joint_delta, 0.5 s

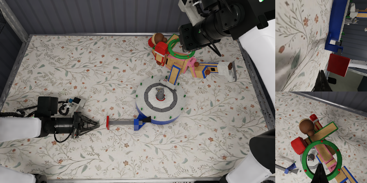R joints 22 104 124 -77 1 1, 399 -151 311, 52 19 -83, 34 -94 0, 0. L joints -1 95 25 1 66 -25, 231 147 40, 13 -92 -37, 9 -36 93, 0. Camera 3 4 709, 49 -2 -87, -1 -100 2

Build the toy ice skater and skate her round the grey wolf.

R500500502500500500500 L483467485568507439500
